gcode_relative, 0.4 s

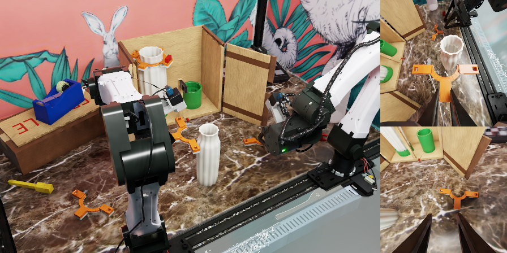R 140 -140 91, 76 -5 -65, -13 -99 -8, 47. L 196 144 173, -7 -70 -71, -99 16 -6, 20. Camera -474 480 797, 67 -40 -62, -51 -86 0

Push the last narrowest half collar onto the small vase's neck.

T1 G91 G1 X-4.5 Y-8.3 Z-16.7 A-0.3 B2.2 C-4.2 S48.1
T2 G91 G1 X0.4 Y0.0 Z0.0 A0.0 B-0.1 C0.0 S7.4
